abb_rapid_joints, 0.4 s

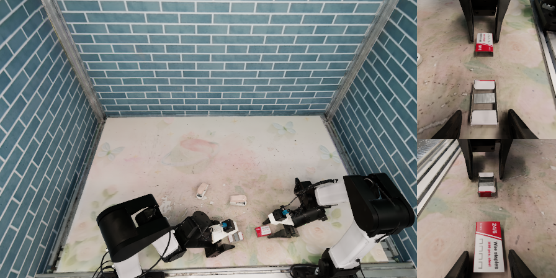R joints 4 98 29 -31 -57 -103, 159 -153 13, -16 83 -53, 98 19 0, 45. L joints -57 100 14 52 19 11, 132 -9 13, 14 -84 -53, -98 -18 1, 54. Camera -142 87 880, 64 -3 -77, -3 -100 2
T_ROB_R: MoveAbsJ [3.8,97.8,28.8,-31.4,-57.2,-102.7], vmax, fine, tool0;
T_ROB_R: g_MoveTo 45.2;
T_ROB_L: MoveAbsJ [-57.5,99.6,13.9,51.6,18.8,11.4], vmax, fine, tool0;
T_ROB_L: g_MoveTo 54.1;

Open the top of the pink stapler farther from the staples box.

T_ROB_R: MoveAbsJ [5.9,93.1,36.9,-44.1,-57.5,-102.6], vmax, fine, tool0;
T_ROB_R: g_MoveTo 45.5;
T_ROB_L: MoveAbsJ [-56.5,79.1,16.5,27.8,15.3,9.3], vmax, fine, tool0;
T_ROB_L: g_MoveTo 55.0;
